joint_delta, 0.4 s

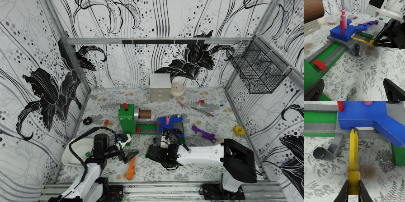R joints 71 100 60 -37 37 67, 208 -15 71, 64 -2 -77, -2 -100 1, 17. L joints -3 52 11 3 55 30, 210 162 108, 43 -83 -37, -89 -46 0, 95. Camera -125 60 884, 64 -1 -77, -1 -100 0

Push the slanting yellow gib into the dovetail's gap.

R486500496523499480485 L500500500500500500501
